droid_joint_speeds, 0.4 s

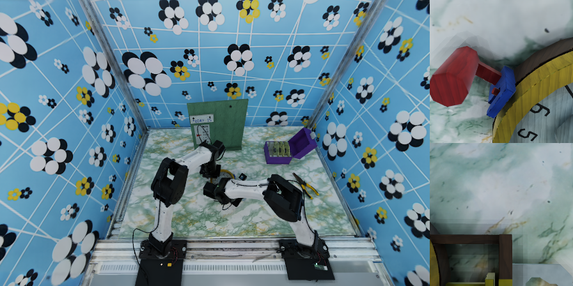R joints 63 122 83 -60 35 106, 248 -34 25, 45 -39 -80, -65 -76 0, 15. L joints -31 117 89 -60 0 -23, 331 100 45, 0 -1 -100, -15 -99 1, 30. Camera -129 66 893, 64 1 -77, 0 -100 -2

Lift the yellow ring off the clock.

[0.00, 0.00, 0.00, 0.00, 0.00, 0.00, 1.00, 0.00, 0.00, -0.01, 0.01, 0.00, 0.00, 0.69]
